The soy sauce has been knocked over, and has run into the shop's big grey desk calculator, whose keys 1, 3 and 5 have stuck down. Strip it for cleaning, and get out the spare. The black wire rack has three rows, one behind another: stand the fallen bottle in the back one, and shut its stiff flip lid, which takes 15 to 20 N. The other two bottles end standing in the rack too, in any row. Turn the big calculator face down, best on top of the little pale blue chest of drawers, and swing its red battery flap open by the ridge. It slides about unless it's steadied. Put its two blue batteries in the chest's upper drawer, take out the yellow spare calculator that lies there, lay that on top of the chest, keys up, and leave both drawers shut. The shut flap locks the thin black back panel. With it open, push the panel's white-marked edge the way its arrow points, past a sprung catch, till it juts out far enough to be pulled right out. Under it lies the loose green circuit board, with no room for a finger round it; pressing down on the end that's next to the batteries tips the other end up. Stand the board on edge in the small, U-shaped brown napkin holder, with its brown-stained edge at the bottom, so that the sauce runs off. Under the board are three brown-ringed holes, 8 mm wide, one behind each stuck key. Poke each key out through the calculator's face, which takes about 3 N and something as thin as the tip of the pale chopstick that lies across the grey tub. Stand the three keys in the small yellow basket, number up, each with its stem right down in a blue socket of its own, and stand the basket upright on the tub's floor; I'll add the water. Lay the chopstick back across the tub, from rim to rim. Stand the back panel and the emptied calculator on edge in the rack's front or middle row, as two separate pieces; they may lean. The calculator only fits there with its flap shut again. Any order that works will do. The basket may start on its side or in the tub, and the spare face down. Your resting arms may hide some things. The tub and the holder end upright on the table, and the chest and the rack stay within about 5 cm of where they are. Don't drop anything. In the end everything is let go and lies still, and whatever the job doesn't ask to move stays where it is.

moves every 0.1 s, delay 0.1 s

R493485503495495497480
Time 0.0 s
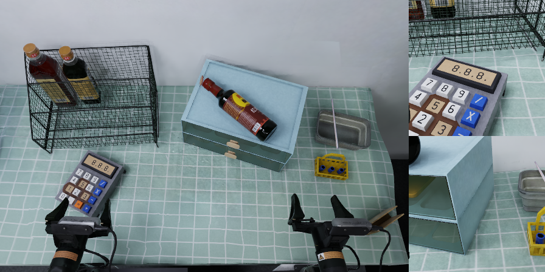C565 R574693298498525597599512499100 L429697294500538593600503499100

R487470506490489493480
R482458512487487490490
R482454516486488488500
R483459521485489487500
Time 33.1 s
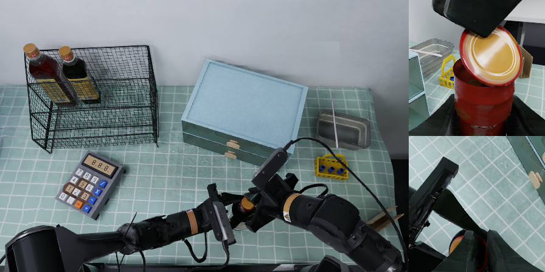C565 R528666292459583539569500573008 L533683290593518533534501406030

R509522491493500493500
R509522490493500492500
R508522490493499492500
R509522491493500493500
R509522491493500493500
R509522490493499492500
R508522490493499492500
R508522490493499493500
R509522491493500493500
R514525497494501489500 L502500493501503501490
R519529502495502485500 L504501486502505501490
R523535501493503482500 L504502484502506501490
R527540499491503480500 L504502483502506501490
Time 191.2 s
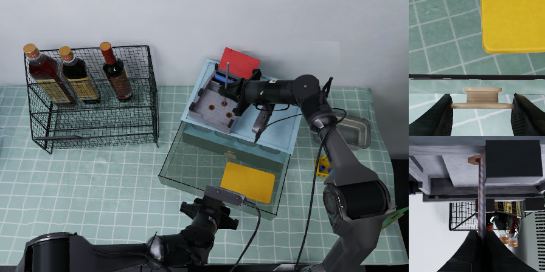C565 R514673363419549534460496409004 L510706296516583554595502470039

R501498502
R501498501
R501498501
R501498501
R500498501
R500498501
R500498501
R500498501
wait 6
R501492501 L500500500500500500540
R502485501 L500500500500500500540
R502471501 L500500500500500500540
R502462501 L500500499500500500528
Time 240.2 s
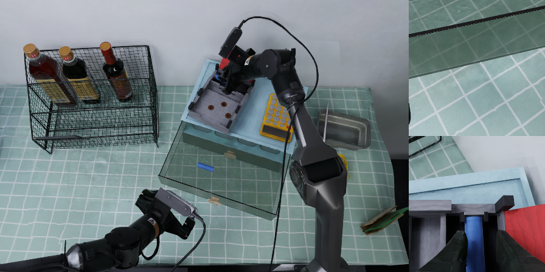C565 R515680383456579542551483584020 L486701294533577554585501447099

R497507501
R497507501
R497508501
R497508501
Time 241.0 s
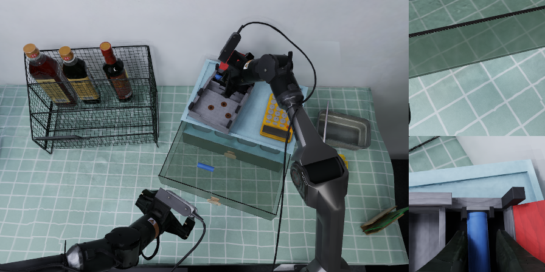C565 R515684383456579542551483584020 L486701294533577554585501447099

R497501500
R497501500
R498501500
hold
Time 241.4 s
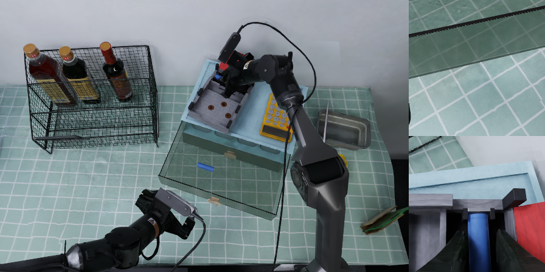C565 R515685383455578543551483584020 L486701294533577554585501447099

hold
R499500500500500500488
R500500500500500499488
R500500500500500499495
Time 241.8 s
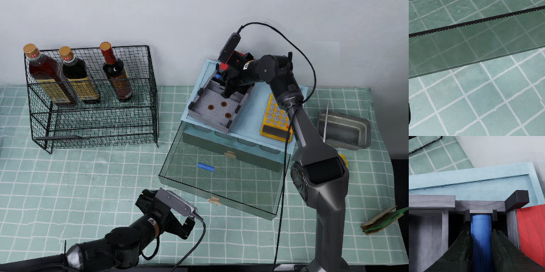C565 R514685383454578543551484585014 L486701294533577554585501447099

R500500500499500500495
R500500500500500500495
R500500500500500499505
hold
hold
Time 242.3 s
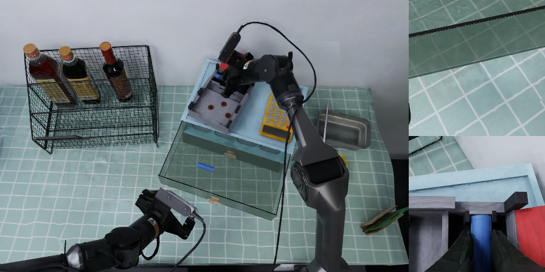C565 R514684383454578543551483585013 L486701294533577554585501447099

hold
hold
hold
hold
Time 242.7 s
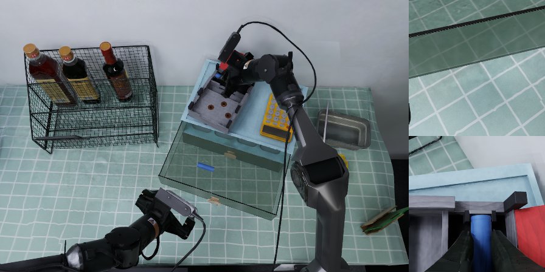C565 R514684383455578543551483585013 L486701294533577554585501447099

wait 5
R500492500
R500484499
R500478499
R500475498
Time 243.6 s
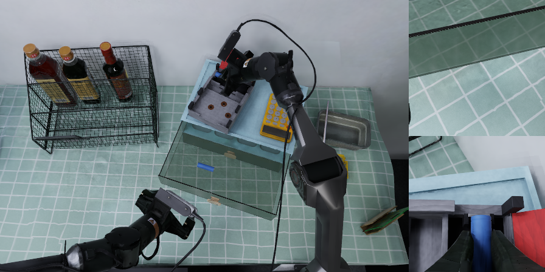C565 R514682383455578543551483585013 L486701294533577554585501447099

R500484498
R500494498
hold
R500503499
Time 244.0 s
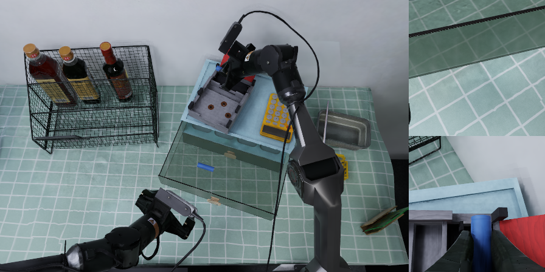C565 R514676383455578543551482584013 L486701294533577554585501447099

R498484491500501502500
R495465483501502504500
R493465470499502504500
R492472460497501504500
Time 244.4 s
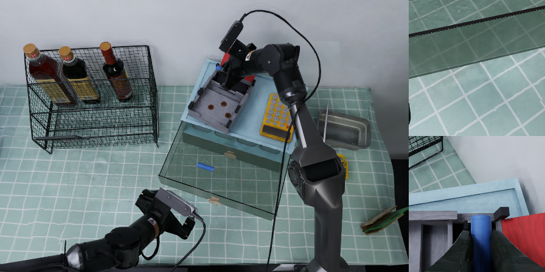C565 R514672381454578544553484584013 L486701294533577554585501447099

R492483457495501503500
R494492458495502504500
R496496458496503504500
R498497459498503504500
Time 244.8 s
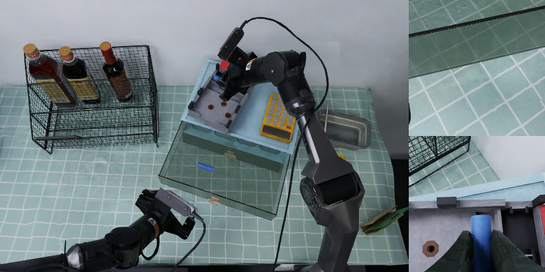C565 R512666366453579539554490584013 L486701294533577554585501447099

R499499459499503505500
R501502459499503505500
R502504460499503505500
R503507461499503505500
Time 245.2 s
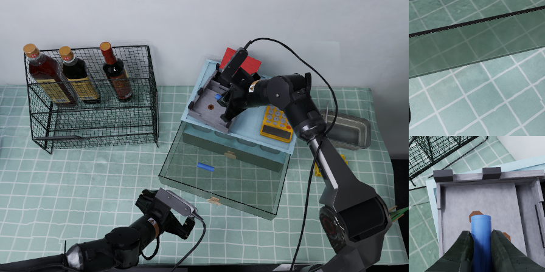C565 R513668352453579538557494582013 L486701294533577554585501447099

R504511462499503504500
R505513463499503504500
R505517465499503504500
R506519466499503504500
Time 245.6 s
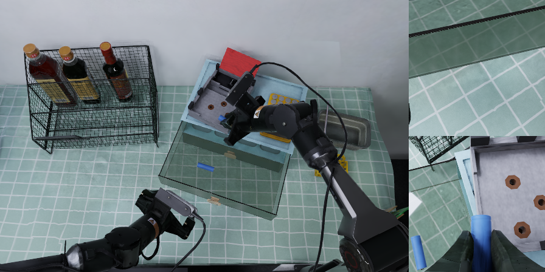C565 R516672339452579538559497581013 L486701294533577554585501447099

R506521467499503504500
R507524470499503503500
R507528473500503502500
R507529476
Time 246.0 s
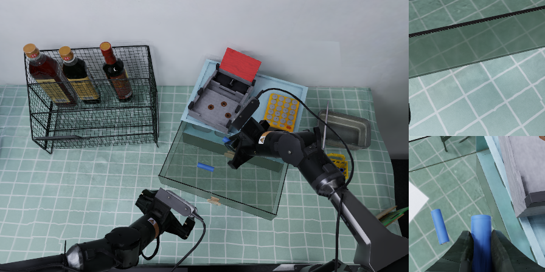C565 R519680327452579537561500579013 L486701294533577554585501447099

R506532481501502502500
R505535486
R503532490
R501530495
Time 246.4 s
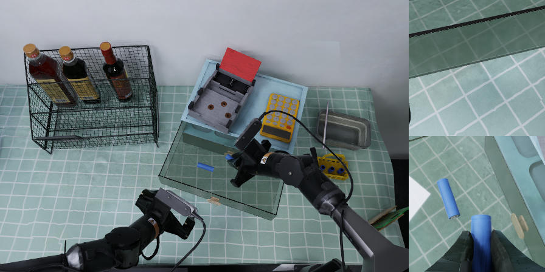C565 R521692320452580537563501578013 L486701294533577554585501447099

R500527499
R500525501
R500524501
R500518500
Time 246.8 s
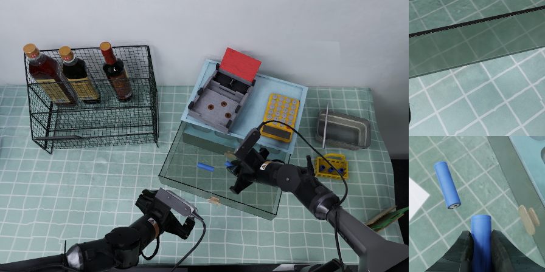C565 R521700320451578538563501578013 L486701294533577554585501447099

R501516500
R501514500
R501514500
R501514499
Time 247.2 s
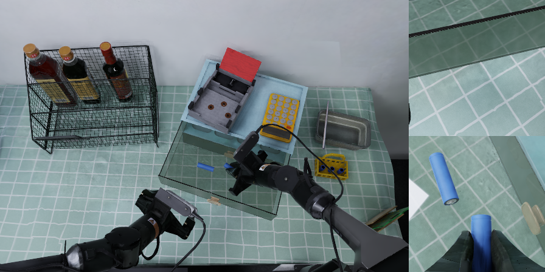C565 R521704320451578539563501578013 L486701294533577554585501447099

R502513499
R502513499
R502511498
R502509498
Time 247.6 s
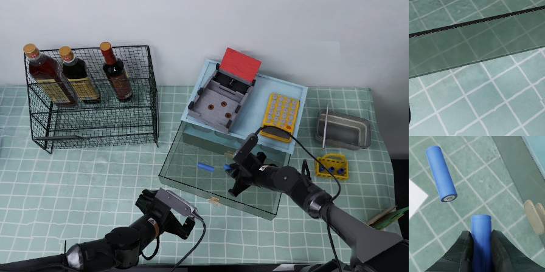C565 R521707320450578539562501578013 L486701294533577554585501447099

R502506498
R502505499
R502505498
R502505498
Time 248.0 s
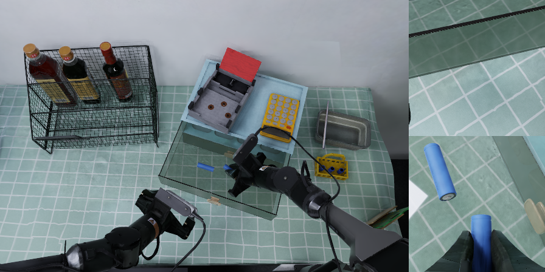C565 R521708320450577539563501578013 L486701294533577554585501447099

R502504498
R501503499
hold
hold
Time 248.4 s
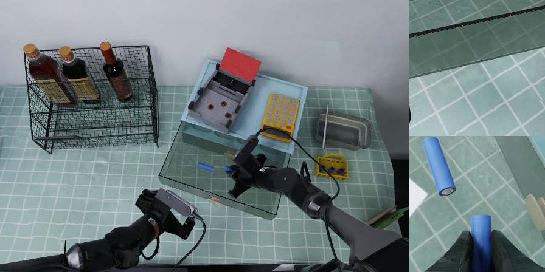C565 R522709320451578539563501578013 L486701294533577554585501447099

hold
hold
R500500500500500500516
R499499500500500501516
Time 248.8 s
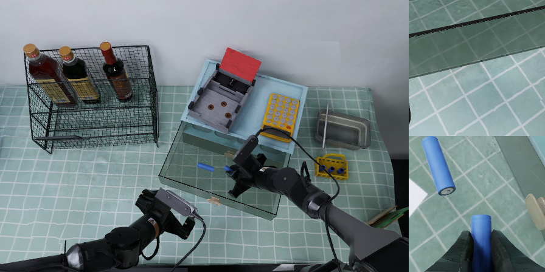C565 R522709320451578539563501578016 L486701294533577554585501447099

R500499500500500501510
hold
R504478496
R508457493
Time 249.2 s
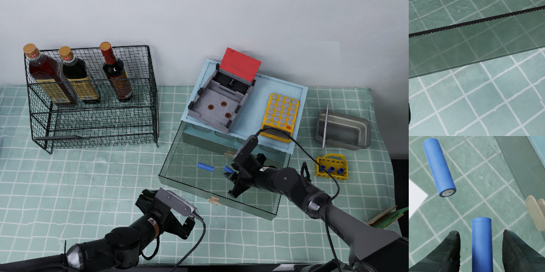C565 R521708320451578539563501577029 L486701294533577554585501447099

R510440496500499499500
R511434500
R511440517502499496500
R509446533503499495500
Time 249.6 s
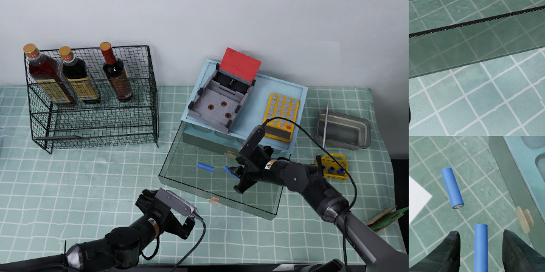C565 R523691319450578538561501579029 L486701294533577554585501447099

R508454546504499495500
R508462552503500496500
R506472550
R504478545501500500500
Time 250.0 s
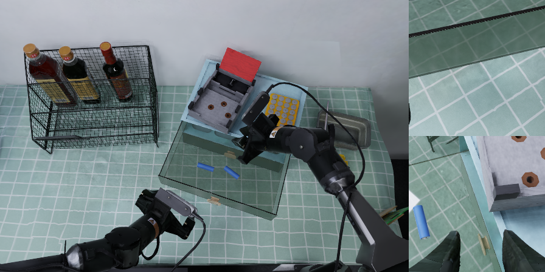C565 R524676334452578541561495579029 L486701294533577554585501447099

R502482541501499501500
R502484541501499503500
R501484542502499505500
R501485541502499506500
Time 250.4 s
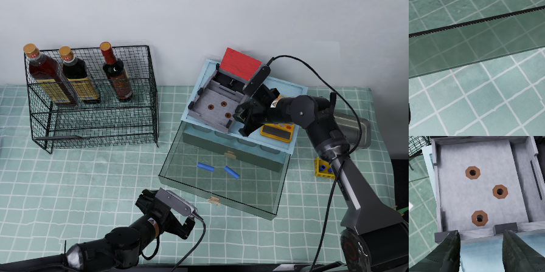C565 R524670350451577541560496580029 L486701294533577554585501447099

R503486542503498506500
R505487542503498506500
R506488541503498506500
R509489541504497506500
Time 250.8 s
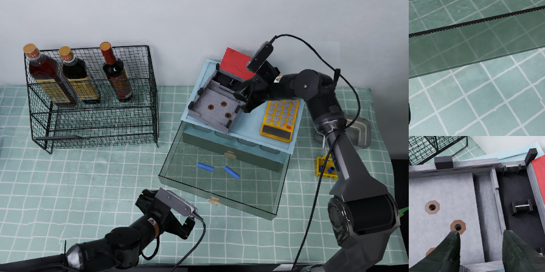C565 R525668363446573542559498580029 L486701294533577554585501447099

R511490540505497506500
R512491537505497506500
R509492526504498504500
R509494520504498504500
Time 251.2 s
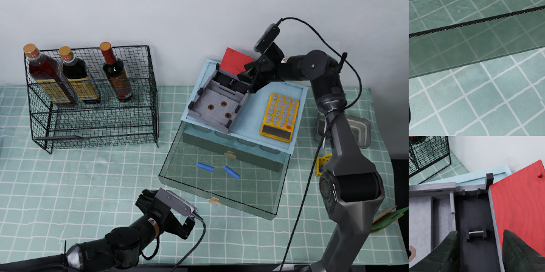C565 R528667377441568544558498582029 L486701294533577554585501447099

R509494517504497503500
R510494516504497503500
R510494514503498503500
R508494511503498503500
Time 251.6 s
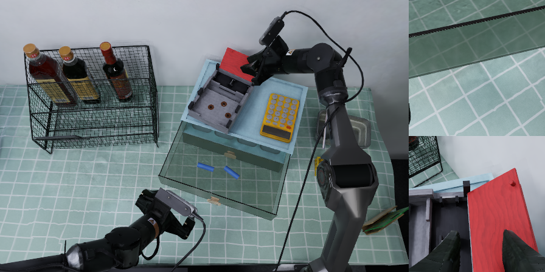C565 R530668383438565544556497583029 L486701294533577554585501447099

R507494509503499502500
R506494508503499502500
R506494507503499502500
R506494507502499502500
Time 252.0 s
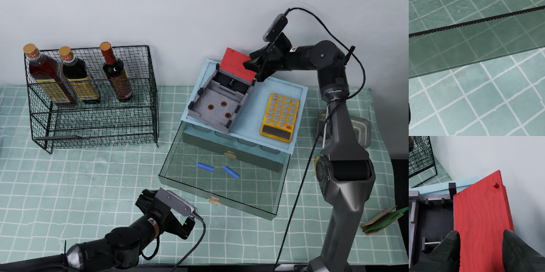C565 R532668386436562545555497583029 L486701294533577554585501447099

R506494507502499502500
R505494504
R504493501
R503493499
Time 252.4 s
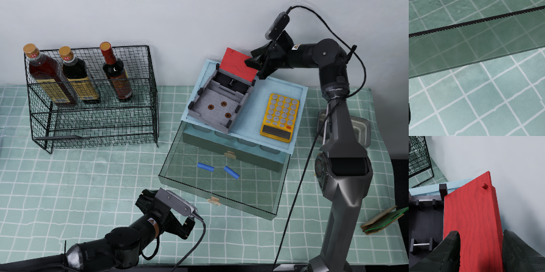C565 R533668389435561545555497584029 L486701294533577554585501447099

R502493499
R502493499
R502493499
R502494500
R501494500
R501496500
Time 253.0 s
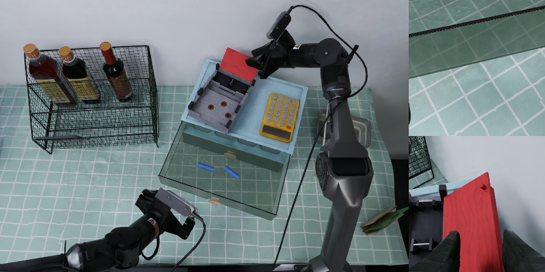C565 R534667389434561545555497584029 L486701294533577554585501447099

hold
hold
hold
hold
L500500500500500500460
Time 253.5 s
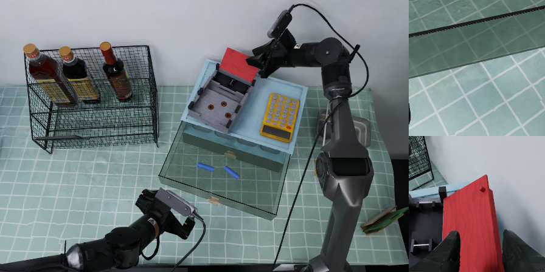C565 R534667389434560545555497584029 L486701294533577554585501447099

L500500500500500500460
L500500500500500500460
L500500500500500500460
L500500500500500500460
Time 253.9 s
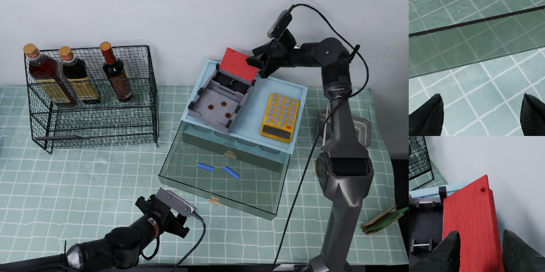C565 R534667389434560545555497584029 L486701294533577554585501447044

L500500500500500500465
L500500500500500500481
hold
hold
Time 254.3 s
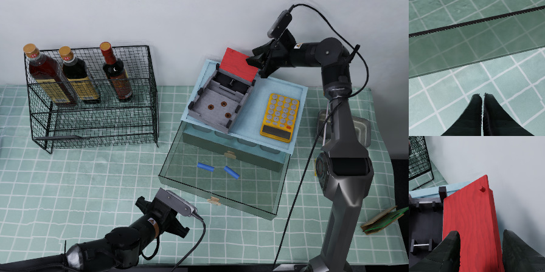C565 R534667389434560545555497584029 L486701294533577554585501447000

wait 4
L505500514
L509500528
L512498530
L515495533
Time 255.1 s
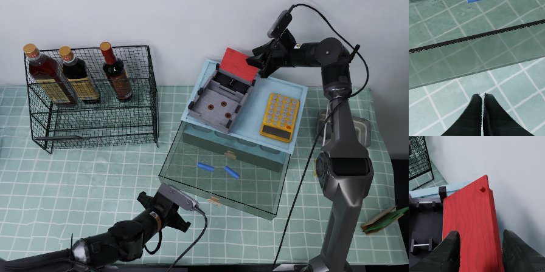C565 R534667389434560545555497584029 L487703299531578554585503447000

L517495537
L515495533
L515494535
L516494538
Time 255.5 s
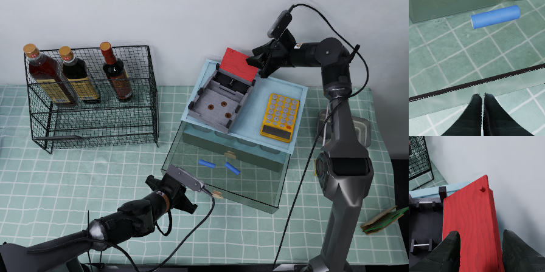C565 R534667389434560545555497584029 L490703309531579553585503447000

L515494535
L515494536
L516493539501500497500
L514493535502500497500
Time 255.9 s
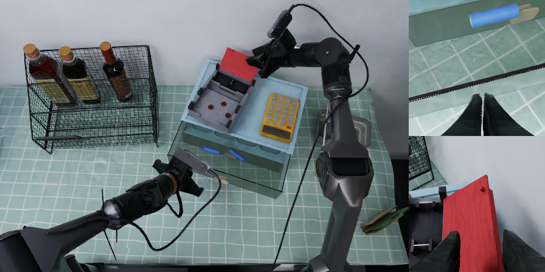C565 R534667389434560545555497584029 L494703320531579553584503447000

L515492537502500497500
L516492540502500497500
L514492536502500497500
L512492532
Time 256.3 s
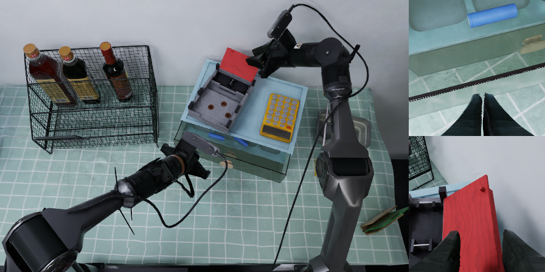C565 R534667389434560545555497584029 L498703331532579553584502446000

L511492530
L509492528
L508493525
L507493522
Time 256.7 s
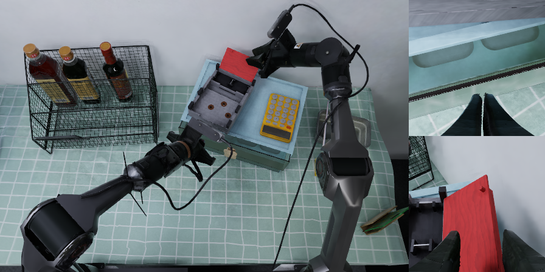C565 R534667389434560545555497584029 L502703340533578553584502446000

L506493521
L504493515
L502493509
L501494505
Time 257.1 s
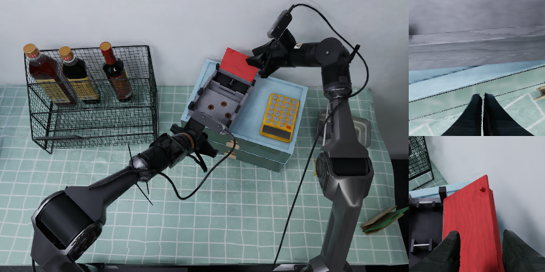C565 R534667389434560545554497584029 L504703345533579553584502445000

L500494505
L497486497
L495479489
L492474481
L490473476
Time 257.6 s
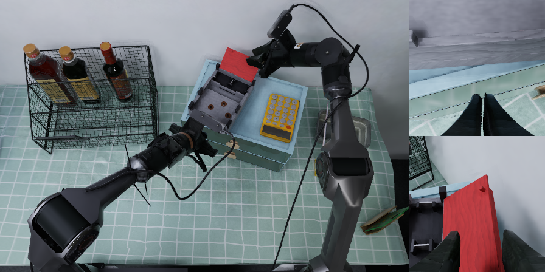C565 R534667389434560545554497584029 L503700344533578553584501446000

L494482481
L497490489
L499496494
L499498496
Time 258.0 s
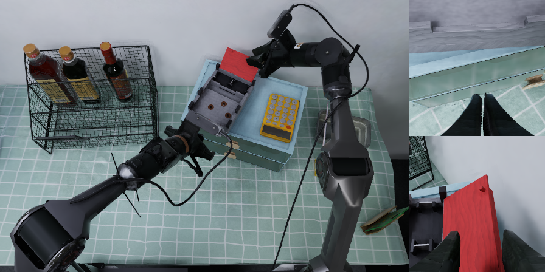C565 R534667389434560545554497584029 L501695340533578554585501447000

L499498496
L500497496
L500497497
L500498498
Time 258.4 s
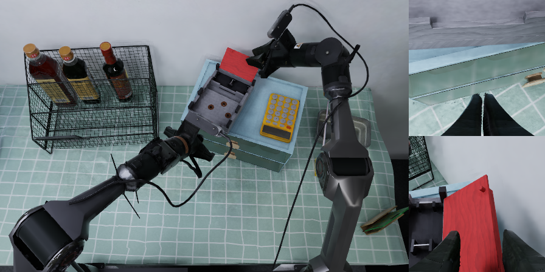C565 R534667389434560545554497584029 L501695339533578554585501447000

hold
hold
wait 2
L499480508500498502526
L499459516499497503526
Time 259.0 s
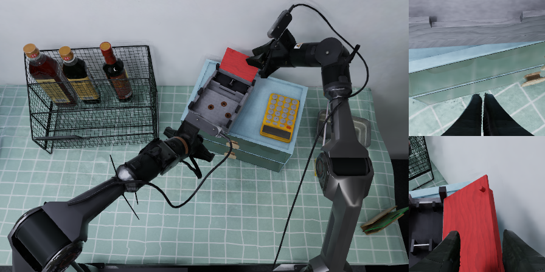C565 R534667389434560545554497584029 L500694339533578553585501447004

L498444525499495503517
L496442530498495503500
L495462535497496502500
L496479538496496502500
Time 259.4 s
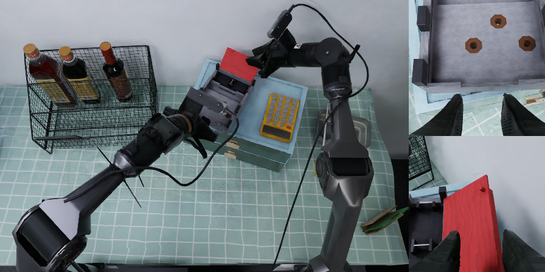C565 R534667389434560545554497584029 L501675346528578555587503450025

L498491537496497501500
L499497527496498501500
L498500523497499500500
L498502522
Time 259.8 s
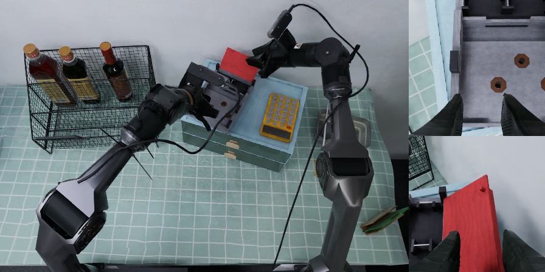C565 R534667389434560545554497584029 L500671356525581553588503453025

L498502522
L498502520
L498502517
L498502514499500499500
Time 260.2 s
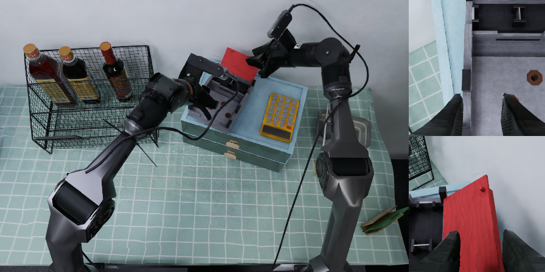C565 R534667389434560545554497584029 L500671362525581553589503454025

L498502513
L498502513
L499501513
L499502512499500500500
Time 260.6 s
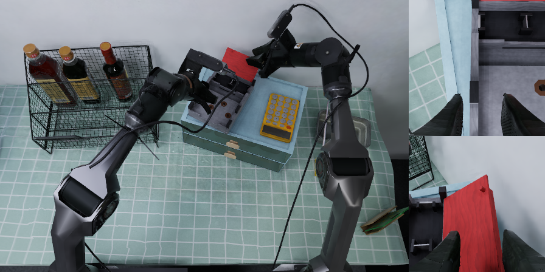C565 R534667389434560545554497584029 L500672365525581552589502454025

L499502509
L498502506
L498501504
L499501504
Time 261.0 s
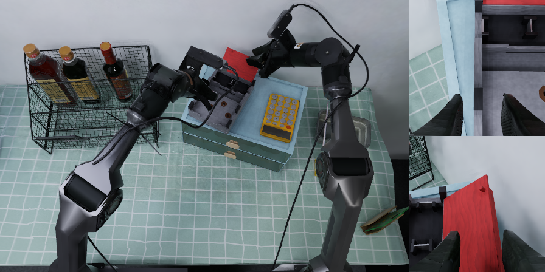C565 R534667389434560545554497584029 L500672367525582552589502454025

L499501504
L499500504
L499501504
L499501502
